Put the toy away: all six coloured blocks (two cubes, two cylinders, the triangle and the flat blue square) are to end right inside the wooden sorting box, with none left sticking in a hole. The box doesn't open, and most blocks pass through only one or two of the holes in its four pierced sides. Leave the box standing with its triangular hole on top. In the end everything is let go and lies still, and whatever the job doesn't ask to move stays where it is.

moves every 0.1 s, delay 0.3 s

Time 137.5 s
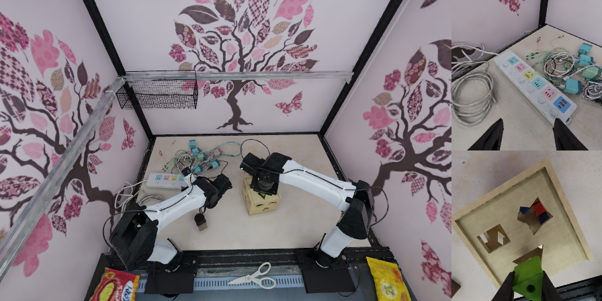C550 R537681344507596526595502469028 L454678351438549562571500571052

R504507499
R505507498
R504506499
R503504499
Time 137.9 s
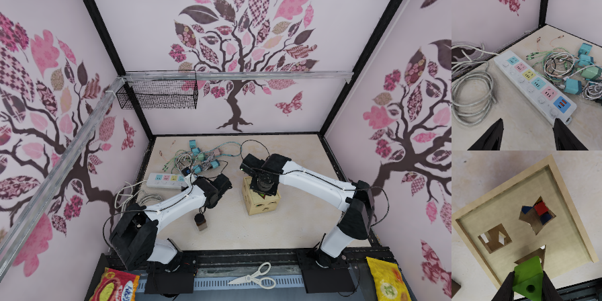C550 R536682344506596527595503469028 L454678351438549562571500571052

R502501500
R501501501
hold
hold
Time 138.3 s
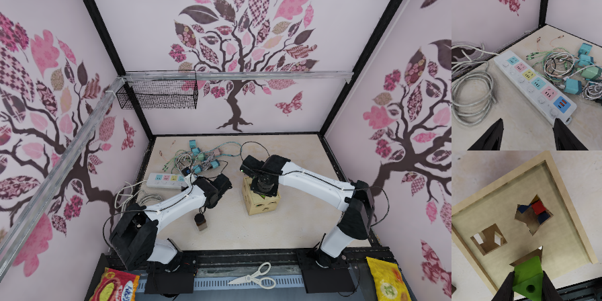C550 R537683344508596526595501469028 L454678351438549562571500571052

R500501501
R500502501
R499504502
R499506502
R499508502
R500509501
R500508501
R499508501
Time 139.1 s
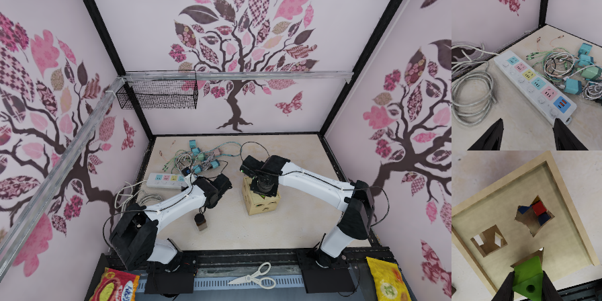C550 R537684344507596526595501469028 L454678351438549562571500571052

R499505501
R499504501
R499503501
R499503501
